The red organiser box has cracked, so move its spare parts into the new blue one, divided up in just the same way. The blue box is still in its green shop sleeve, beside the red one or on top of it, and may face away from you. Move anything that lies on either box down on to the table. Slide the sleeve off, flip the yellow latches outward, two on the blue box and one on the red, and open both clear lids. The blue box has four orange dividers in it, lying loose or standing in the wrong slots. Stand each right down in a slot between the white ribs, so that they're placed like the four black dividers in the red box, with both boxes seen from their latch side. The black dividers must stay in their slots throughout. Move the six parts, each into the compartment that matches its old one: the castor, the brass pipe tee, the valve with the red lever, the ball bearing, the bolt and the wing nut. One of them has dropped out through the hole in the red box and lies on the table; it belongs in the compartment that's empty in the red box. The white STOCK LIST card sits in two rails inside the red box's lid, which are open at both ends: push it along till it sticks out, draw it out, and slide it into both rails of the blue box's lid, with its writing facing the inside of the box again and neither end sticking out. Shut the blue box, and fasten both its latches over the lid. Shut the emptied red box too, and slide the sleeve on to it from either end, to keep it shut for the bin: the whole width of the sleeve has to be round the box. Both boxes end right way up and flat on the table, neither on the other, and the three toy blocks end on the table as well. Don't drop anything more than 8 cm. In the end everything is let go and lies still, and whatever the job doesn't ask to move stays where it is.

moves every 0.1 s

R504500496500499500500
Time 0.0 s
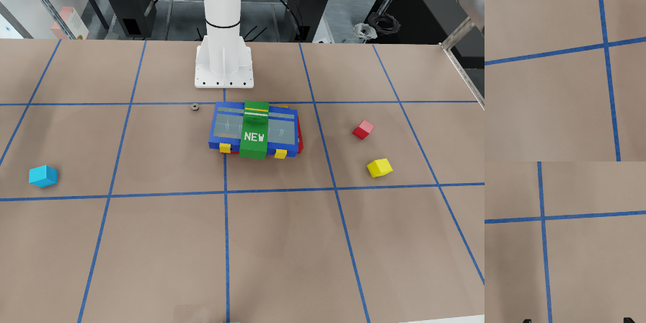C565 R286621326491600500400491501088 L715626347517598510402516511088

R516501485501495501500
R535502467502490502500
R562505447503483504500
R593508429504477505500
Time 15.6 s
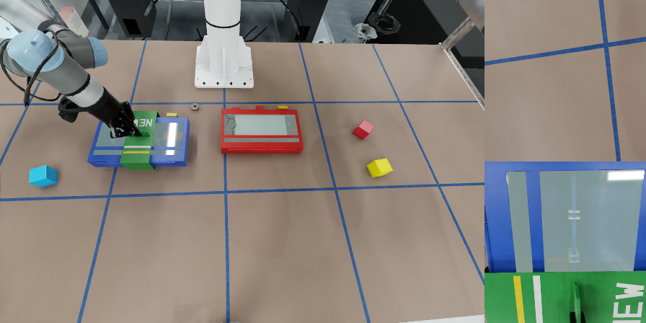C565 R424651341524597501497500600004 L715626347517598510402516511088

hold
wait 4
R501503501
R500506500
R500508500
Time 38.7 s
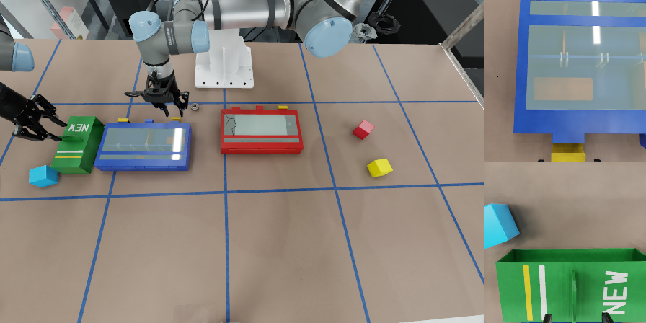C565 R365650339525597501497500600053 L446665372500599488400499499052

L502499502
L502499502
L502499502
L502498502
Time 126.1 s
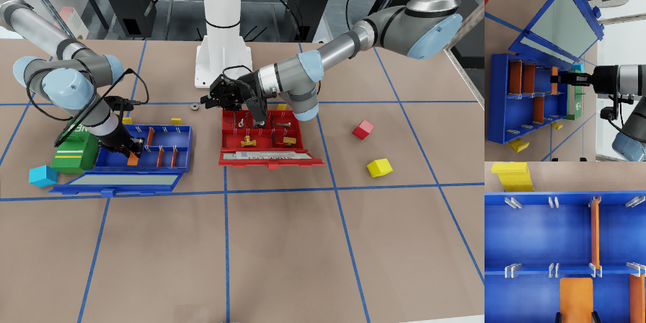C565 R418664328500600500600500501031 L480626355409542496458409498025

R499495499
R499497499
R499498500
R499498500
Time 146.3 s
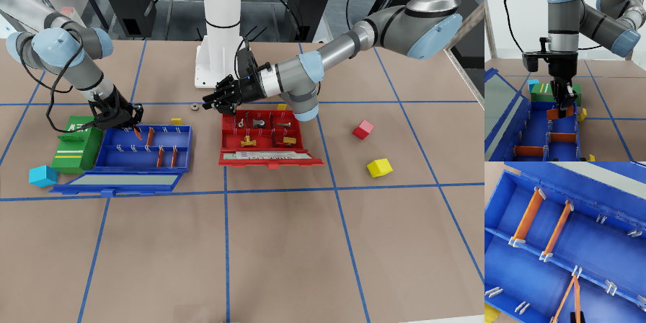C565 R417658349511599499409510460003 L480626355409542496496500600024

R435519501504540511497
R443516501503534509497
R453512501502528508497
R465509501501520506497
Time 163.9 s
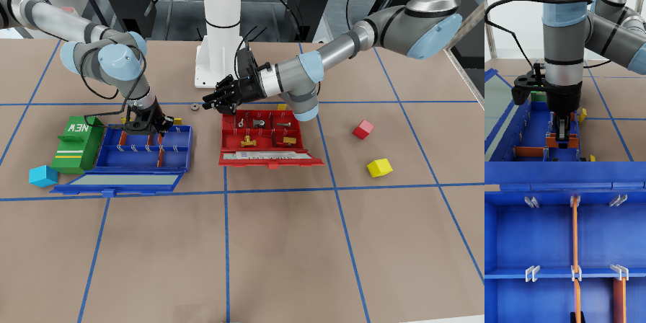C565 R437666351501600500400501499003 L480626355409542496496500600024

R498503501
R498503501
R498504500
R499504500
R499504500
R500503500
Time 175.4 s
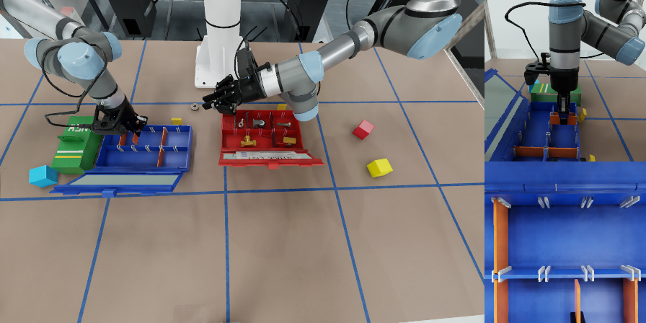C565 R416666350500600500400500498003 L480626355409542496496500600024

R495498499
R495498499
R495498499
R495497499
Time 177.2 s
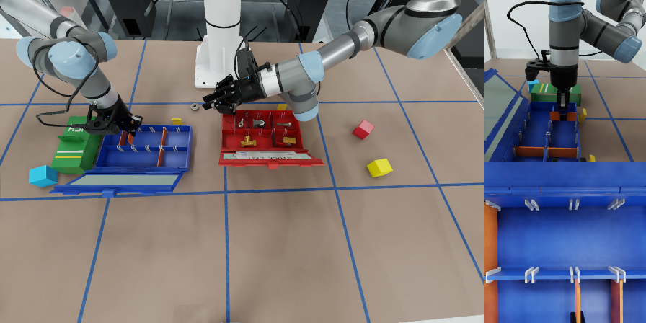C565 R412665350500600500400500498003 L480626355409542496496500600024

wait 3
R500502501
R500503502
R500503502
R500505503501500500497
R500505503
R500505503
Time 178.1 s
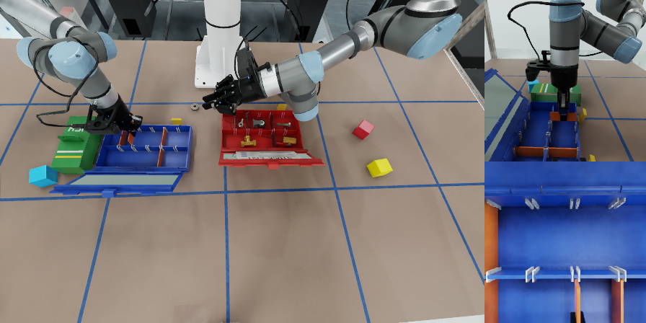C565 R412666350500600500400500498003 L480626355409542496496500600024

R500504502
R500503502
R500503501
R500504501
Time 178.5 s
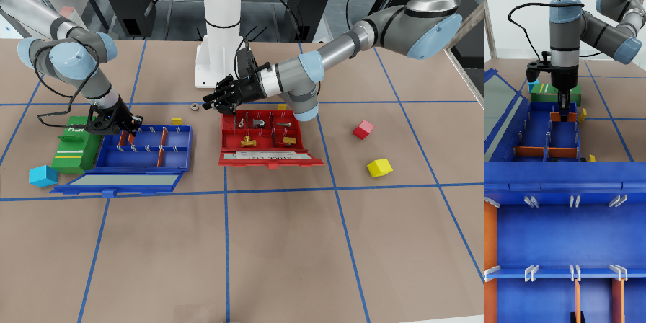C565 R412666350500600501400500498003 L480626355409542496496500600024

R500504501
R500504501
R500504501
R500503500
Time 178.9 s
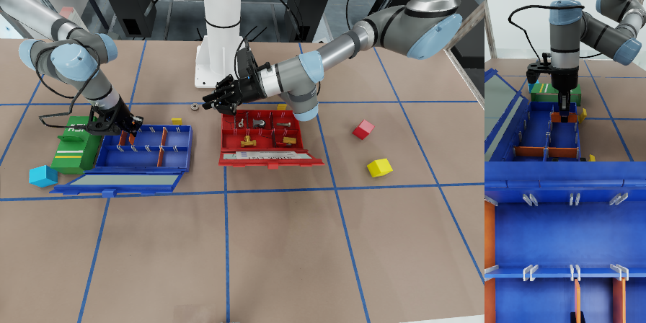C565 R412667351500600501400500498003 L480626355409542496496500600024

R500503500
R500503500
R500503500
R501503500
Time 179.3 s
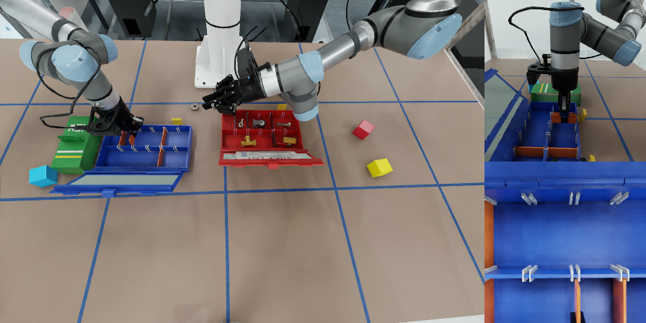C565 R412668351500600501400500498003 L480626355409542496496500600024

R501504500
R501504500
R500504500
R500504500
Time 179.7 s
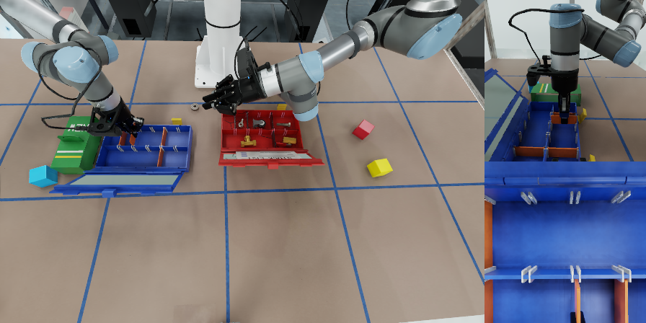C565 R412669351500600501400500498003 L480626355409542496496500600024

R500503500
hold
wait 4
R500503500
R500506500
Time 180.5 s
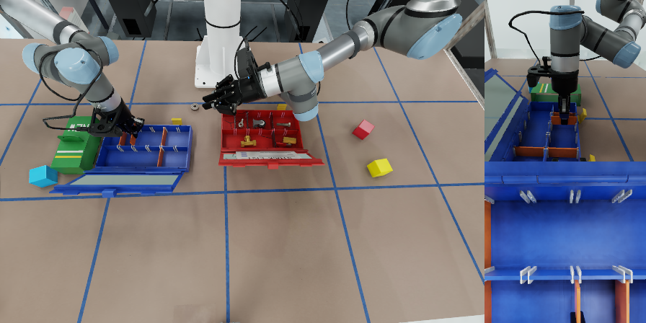C565 R412670351500600501400500498003 L480626355409542496496500600024

R500509500
R500511500
R500512500
R500512500
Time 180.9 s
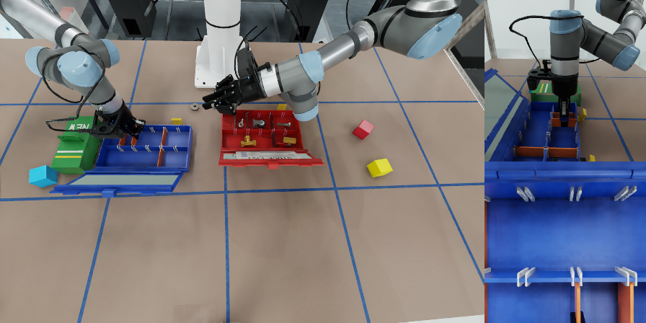C565 R412672351500600501400500498003 L480626355409542496496500600024

R500510499
R500509499
R500507499
R500506500
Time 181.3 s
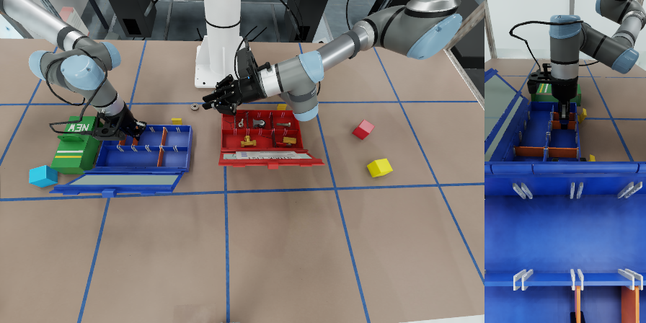C565 R412675351500600501400500498003 L480626355409542496496500600024

R500504500
R500503500
hold
hold
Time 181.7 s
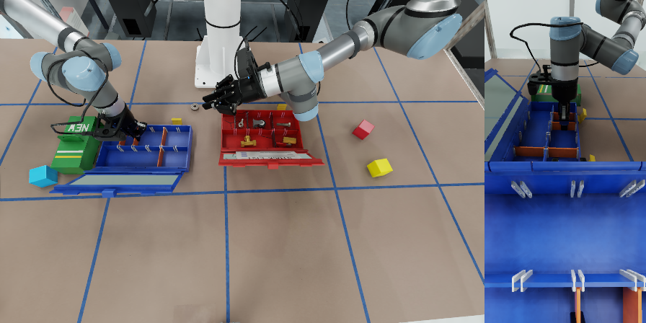C565 R412675351500600501400500498003 L480626355409542496496500600024

R500500500501500500516
R500499500501500500516
R500499500501500500516
R499499500501500500516
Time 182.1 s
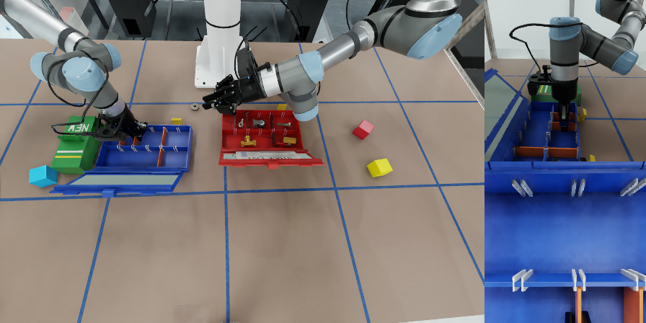C565 R412675351500600502400500498016 L480626355409542496496500600024

R499493499500500500506
R499487499
R500481499
R500477499
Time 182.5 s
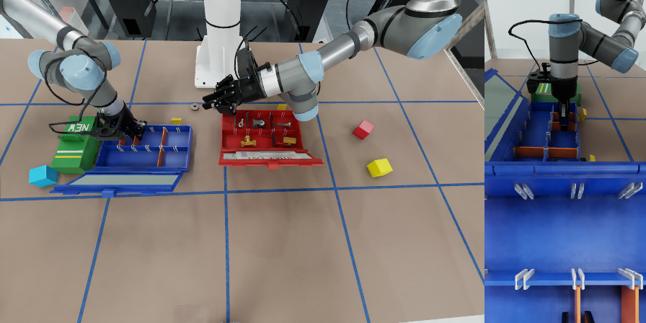C565 R412673350500600502400500498019 L480626355409542496496500600024

R499480500
R499479500
R499479500
R500477500
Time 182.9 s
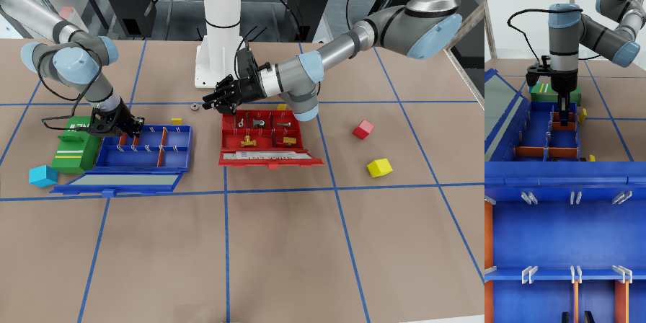C565 R412668350500600502400500498019 L480626355409542496496500600024

R500476500
R500479500
R500485500
R499491500
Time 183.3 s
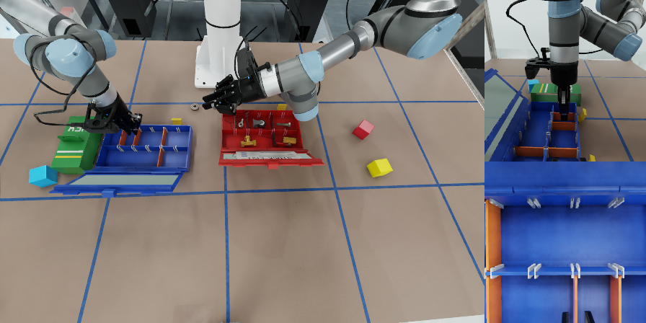C565 R412663350500600502400500498019 L480626355409542496496500600024

R499495500
R499497500
hold
hold
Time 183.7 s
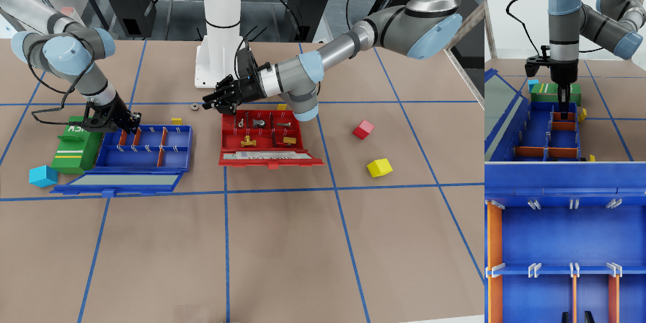C565 R412662350500600501400500498019 L480626355409542496496500600024

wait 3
L502500499501499499500
L508503496502498497500
L517507491505495493500
L529511484508492490500
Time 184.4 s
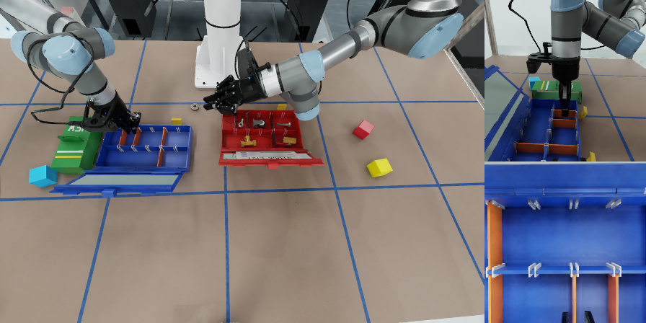C565 R412662350500600501400501498019 L481626354410544495494499600024

L543516478511488486500
L558519473514485482500
L572522471516481479500
L586523470519477477500
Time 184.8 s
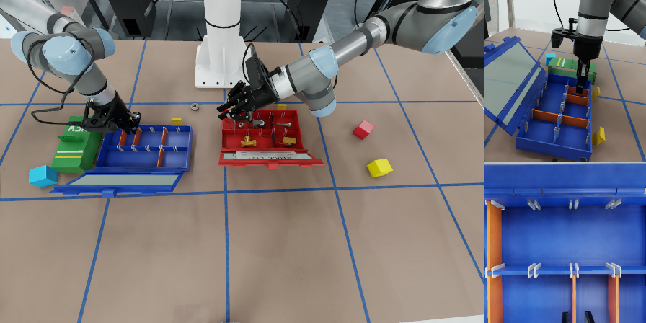C565 R412662350500600501400500498019 L494631348418557491482490598024

L599523471521473475500
L611521473523469473500
L622517478524466472500
L630512484524463472500
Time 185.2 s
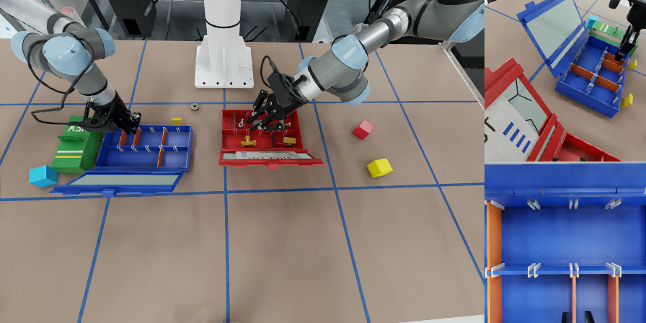C565 R412662350500600501400500498019 L519637342436575485456479587024

L602507491519471479500
L606503497518469479500
L610499504519467479500
L621495511520463478500
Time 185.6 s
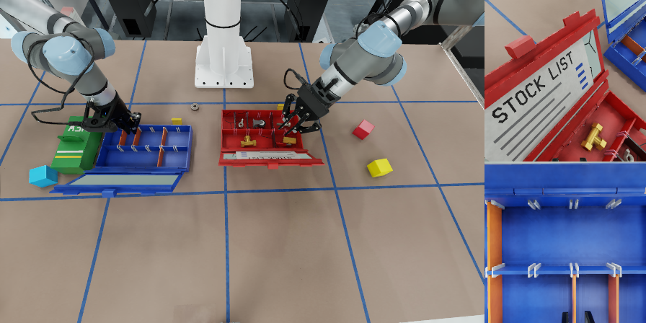C565 R412662350500600501400500498019 L545638340455588484431477568024

L628490519520459477500
L600490518515468482500
L598486524515467483500
L594483529514468483500
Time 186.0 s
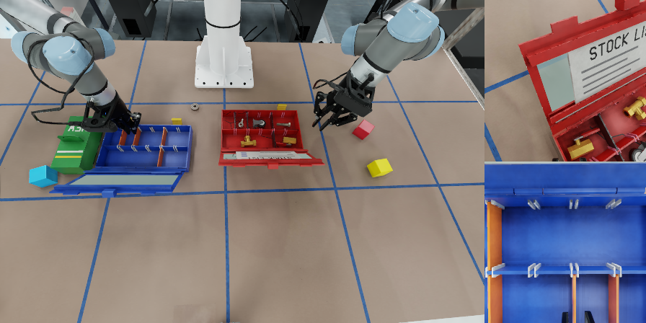C565 R412662350500600501400500498019 L572636345475596488411482541024

L596480534514466483500
L594477538514466483500
L586477539512468485500
L574478537511472487500
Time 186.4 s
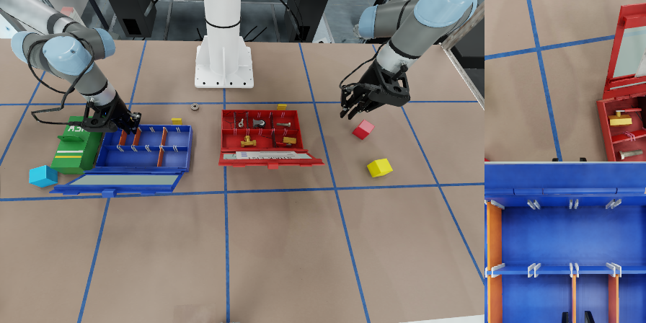C565 R412662350500600501400500498019 L594631353491599494401492514024

L559481532508477489500
L542485525506483492500
L527490516504489495500
L515493510502494497500
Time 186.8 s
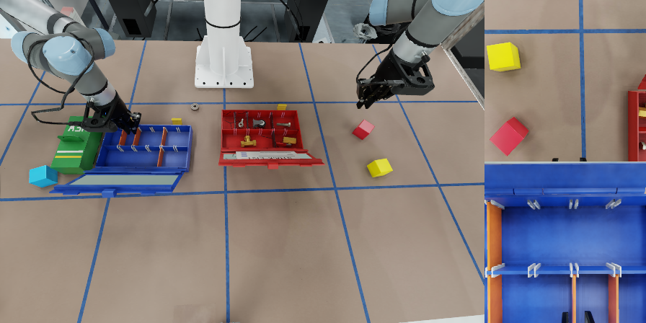C565 R412662350500600501400500498019 L606628359499600499400499498024

L508496505501497499500
L504498502
L502499501
hold
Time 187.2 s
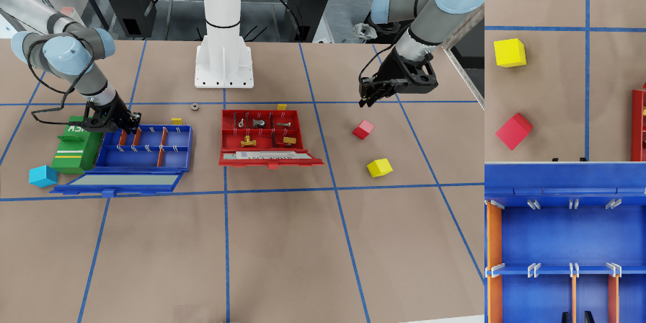C565 R412662350500600501400500498019 L607627360500600500400500496024

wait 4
R511502498
R538505493500499501500
R575507488500497501500
R612507485500496501500
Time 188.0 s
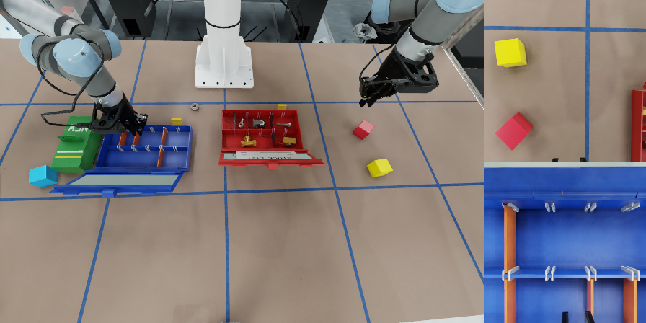C565 R420663349500600501400500497019 L607627360500600500400500496024

R638502486500495501500
R614500491500496500500
R611494495500497500500
R588492499
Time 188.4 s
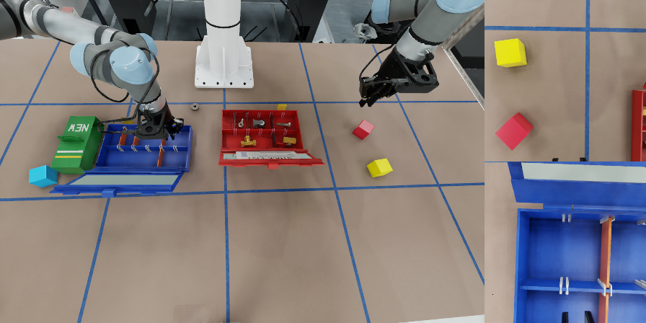C565 R449663346500600501400500494019 L607627360500600500400500496024

R562493500
R540495501
R521498501
R510500500
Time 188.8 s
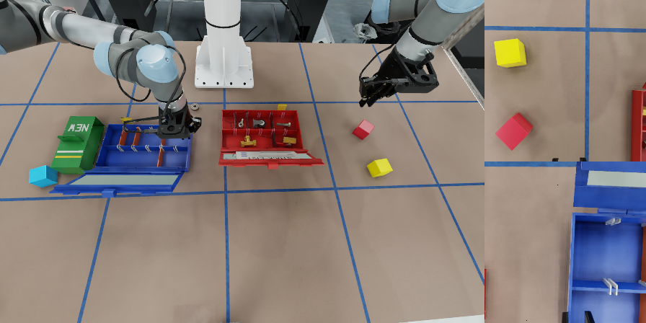C565 R461662346500600501400500493019 L607627360500600500400500496024

R504501500
hold
R497501500
R496501500
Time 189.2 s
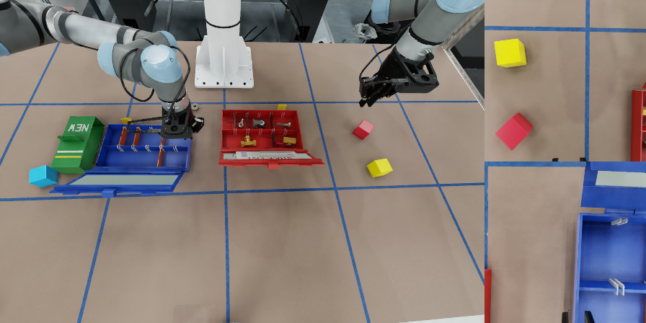C565 R463662346500600501400500493019 L607627360500600500400500496024

R496501500
R496501500
R497500500
hold
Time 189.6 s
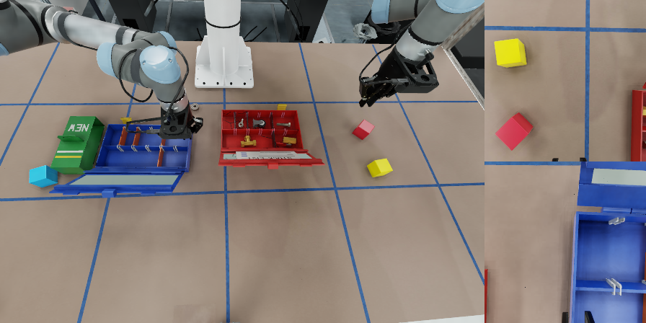C565 R462662346500600501400500493019 L607627360500600500400500496024

hold
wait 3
R513502500499499500500
R543506502
R585511507499497500500
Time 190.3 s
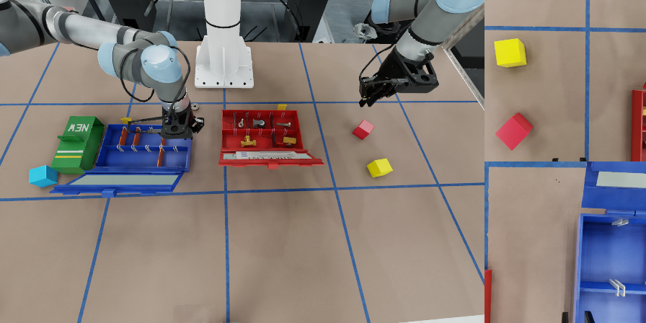C565 R465662346500600501400500492019 L607627360500600500400500496024

R627512516499496500500
R611509515500496500500
R627503523500496500500
R624497528500496500500
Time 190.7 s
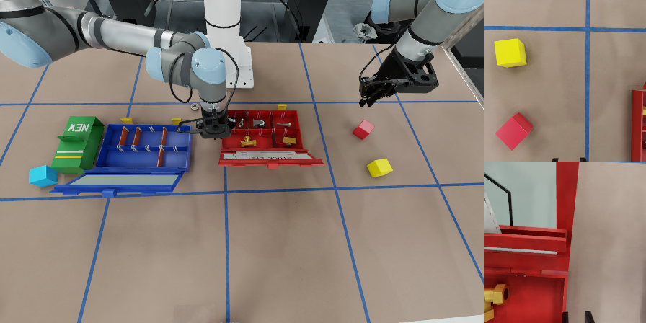C565 R493664349500600500401500489019 L607627360500600500400500496024

R608494528
R580494522
R550496516
R527498509
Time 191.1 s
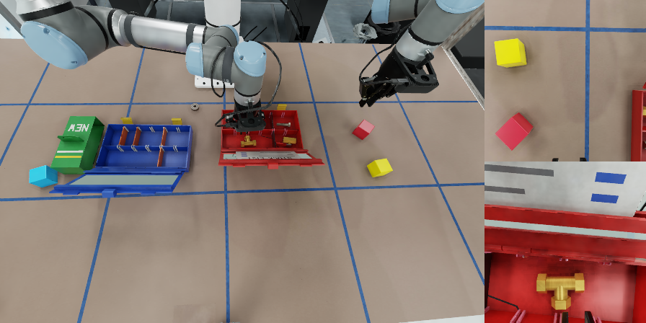C565 R514663355500600500401501487019 L607627360500600500400500496024

R513499506
R506500503
R503501503
R501501502
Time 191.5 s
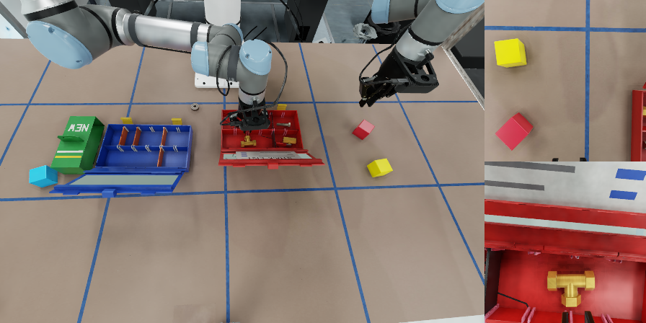C565 R516663355500600500401500487019 L607627360500600500400500496024

hold
hold
hold
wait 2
R501502494500500500540
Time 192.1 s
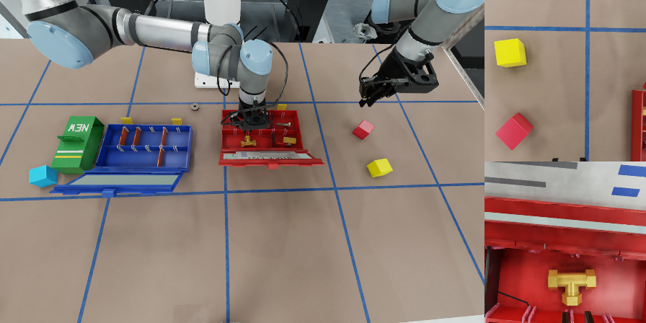C565 R516663356500600500401500487019 L607627360500600500400500496024

R502504488500500500540
R504505483500500500540
R506505478500500500540
R506506477500500500539
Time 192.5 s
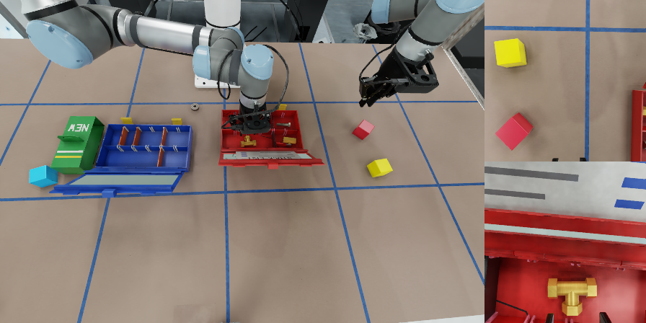C565 R517664353500600500401500487054 L607627360500600500400500496024

R506505480500500500523
R504506485500500500512
R503506490500500500513
R502510494
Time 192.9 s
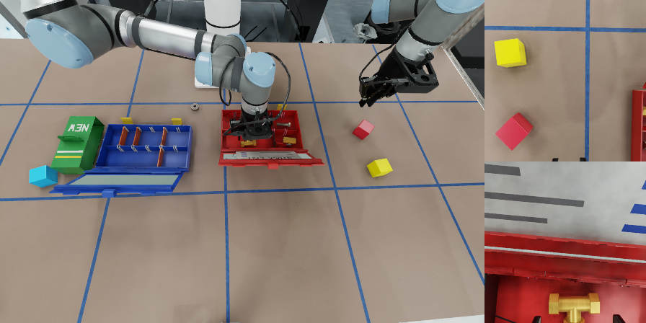C565 R518666349499600501401500487072 L607627360500600500400500496024

R502515496
R501518497
R501521498
R501523499
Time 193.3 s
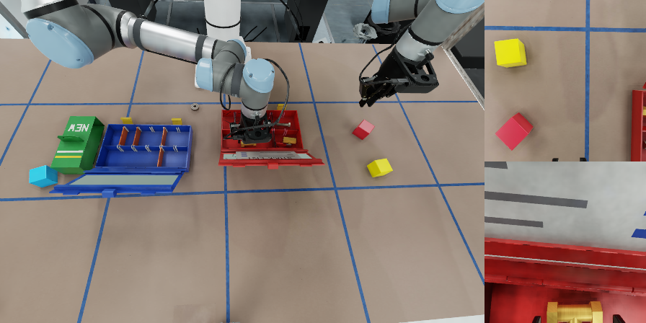C565 R517670348499600501401499487072 L607627360500600500400500496024

R501523500
R501519500
R502515500
R502512500
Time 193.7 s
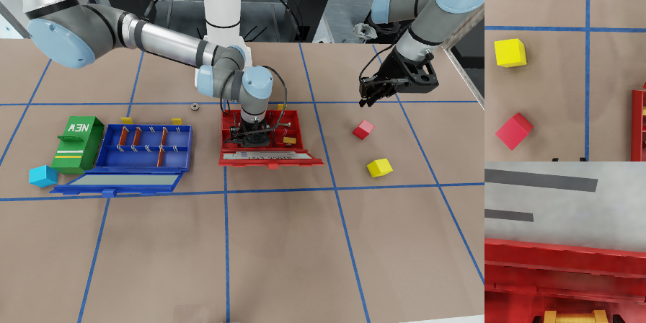C565 R517675348499600501401499487072 L607627360500600500400500496024

R502509500
R502506500
R501504500
R501501500500500499460
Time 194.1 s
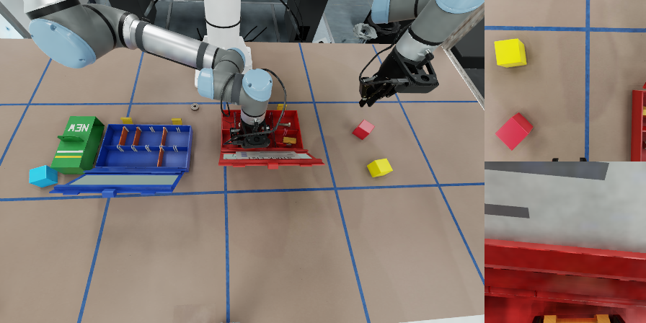C565 R518677348499600501401500487072 L607627360500600500400500496024

R501500500500500499460
R501499500500500499460
hold
R500495500500500500460
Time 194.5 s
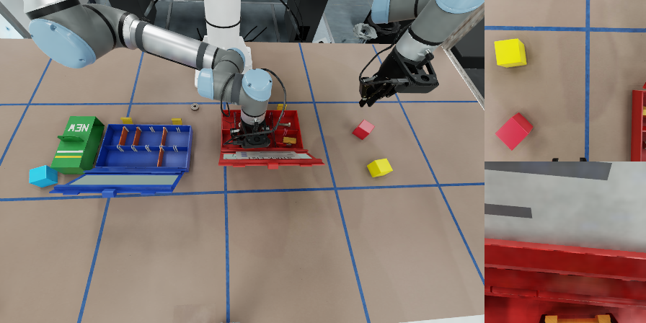C565 R518677348500600501401500487059 L607627360500600500400500496024

R500491500500500500460
R500485500500500500460
R499481499
R499478499
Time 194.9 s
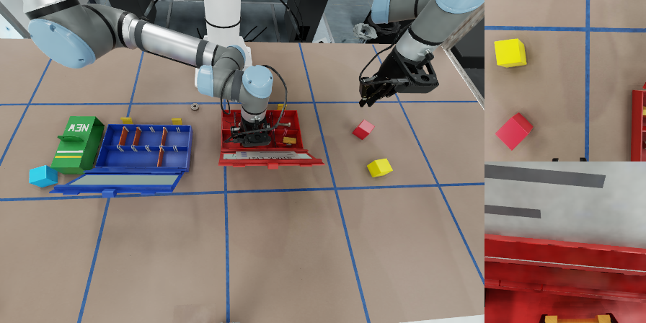C565 R518674349500600501401500487059 L607627360500600500400500496024

R499476498
R499479499
R499479498
R499478499
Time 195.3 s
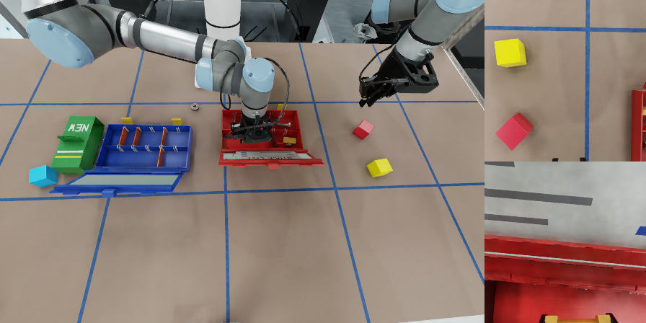C565 R518669349500600501401500487059 L607627360500600500400500496024

R499477498
R499476499
R499479498
R499484499
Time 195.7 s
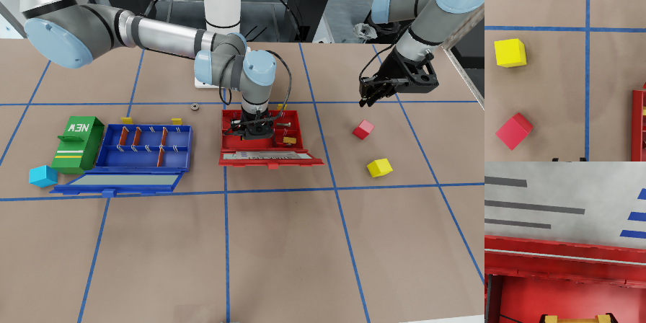C565 R518664349500600501401500487059 L607627360500600500400500496024

R499490498
R500494499
R500496498
R500498499
